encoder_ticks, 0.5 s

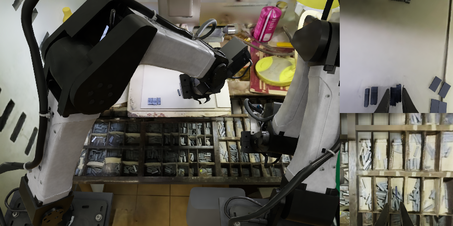R joints -9 137 25 48 -7 -9, 281 -250 -160, 45 6 -89, 5 -100 -4, 13. L joints -49 125 82 -31 -32 -59, 366 -56 16, 57 16 -80, 26 -96 -1, 15. Camera -88 -20 556, 55 4 -83, 4 -100 -2
1944,3612,2328,2597,1968,1940,13,1486,3467,2987,1697,1682,1374,15

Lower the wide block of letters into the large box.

1944,3612,2328,2597,1968,1940,12,1496,3350,2940,1717,1698,1398,13
